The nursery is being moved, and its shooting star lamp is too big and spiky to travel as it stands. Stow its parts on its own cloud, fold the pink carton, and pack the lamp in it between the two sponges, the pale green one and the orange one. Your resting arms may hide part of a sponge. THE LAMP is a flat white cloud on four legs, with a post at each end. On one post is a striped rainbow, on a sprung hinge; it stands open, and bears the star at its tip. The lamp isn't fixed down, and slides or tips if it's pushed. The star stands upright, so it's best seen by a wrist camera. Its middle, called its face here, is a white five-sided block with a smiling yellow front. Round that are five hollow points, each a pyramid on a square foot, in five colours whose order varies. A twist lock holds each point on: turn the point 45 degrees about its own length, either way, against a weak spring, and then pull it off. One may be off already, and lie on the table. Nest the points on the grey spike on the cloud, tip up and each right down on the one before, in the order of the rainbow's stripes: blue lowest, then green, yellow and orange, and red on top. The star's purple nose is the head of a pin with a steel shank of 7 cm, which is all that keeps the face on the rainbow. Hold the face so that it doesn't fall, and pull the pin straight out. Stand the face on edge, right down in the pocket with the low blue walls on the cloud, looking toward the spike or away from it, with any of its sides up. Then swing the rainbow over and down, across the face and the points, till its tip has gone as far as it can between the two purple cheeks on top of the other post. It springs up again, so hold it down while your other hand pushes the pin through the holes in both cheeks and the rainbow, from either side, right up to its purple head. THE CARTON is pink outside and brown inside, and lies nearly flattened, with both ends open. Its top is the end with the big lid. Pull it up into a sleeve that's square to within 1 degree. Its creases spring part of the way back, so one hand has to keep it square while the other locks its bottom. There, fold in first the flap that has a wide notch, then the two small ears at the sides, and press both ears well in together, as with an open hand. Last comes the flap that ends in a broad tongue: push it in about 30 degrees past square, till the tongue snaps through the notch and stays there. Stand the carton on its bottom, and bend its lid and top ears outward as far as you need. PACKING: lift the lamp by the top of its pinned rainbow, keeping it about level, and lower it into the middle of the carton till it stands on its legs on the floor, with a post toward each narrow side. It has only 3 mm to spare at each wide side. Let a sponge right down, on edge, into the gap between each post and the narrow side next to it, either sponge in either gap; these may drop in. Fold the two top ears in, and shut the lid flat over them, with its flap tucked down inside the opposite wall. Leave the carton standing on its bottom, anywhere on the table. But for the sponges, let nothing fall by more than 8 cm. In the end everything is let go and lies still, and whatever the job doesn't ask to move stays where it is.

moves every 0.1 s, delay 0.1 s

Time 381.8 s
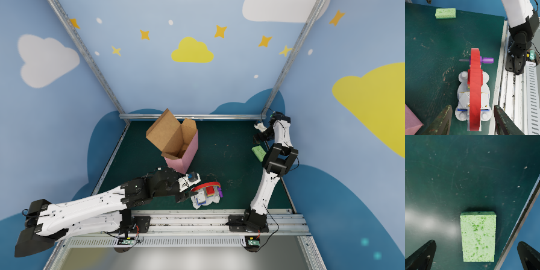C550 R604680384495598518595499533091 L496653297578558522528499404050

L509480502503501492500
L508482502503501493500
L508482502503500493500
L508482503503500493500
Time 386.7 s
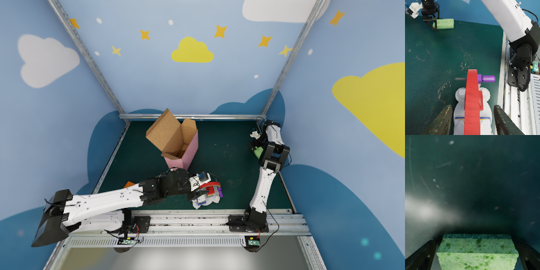C550 R606702383500600501594500534091 L508657299582553522527500404050

R500497500 L504493502502500498500
R500497500 L503494502
R500497500 L503495502
R500497500 L502497501
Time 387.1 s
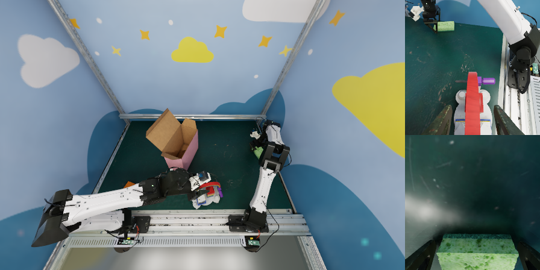C550 R606702383500600501594500534091 L509656299582552523527500404050

R500497500 L502498501
R500497500 L501498501
R500497500 L501498501
R500497500 L502498501
R500497500 L502498501
R500497500 L501498501
R500497500 L501497501
R500497500 L502497501
R500497500 L501497501
R500497500 L501497501
R500497500 L501497501
R500497500 L502497501
R500497501500500500495 L502497501501500499460
R500497501500500500495 L501497501501500499460
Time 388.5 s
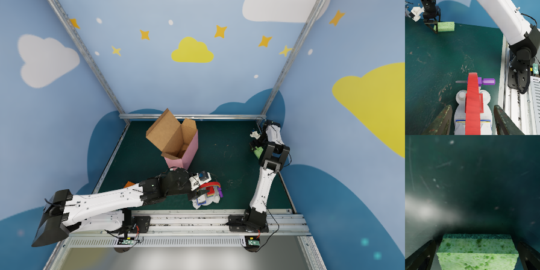C550 R606702383500600500594500534089 L509656300582552523527500404031

R500497501500500500495 L501498501501500499470
R500497502501500499495 L501498501501499499487
R501497502501500499495 L501498501501499499487
R501497502501500499495 L501498501501500499487
